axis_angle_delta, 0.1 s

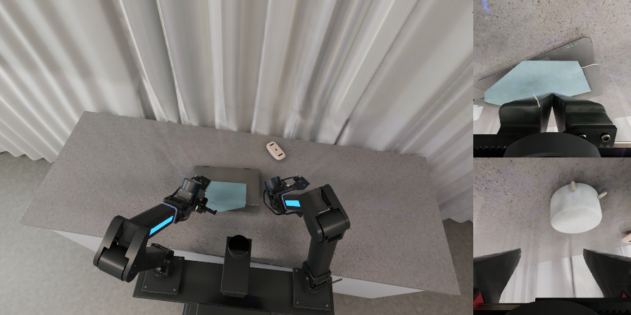R 329 -215 105, 49 -49 -72, 71 71 -1, 83. L 257 163 135, 46 -19 -87, 39 92 1, 0. Camera -129 14 1128, 52 3 -86, 9 -100 2

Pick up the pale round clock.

right position: 0.2 2.2 -2.0; rotation: -0.72 -0.46 -0.53 0.6; gripper: 8.4
left position: 0.0 0.0 0.0; rotation: 0.25 -0.85 -0.46 0.1
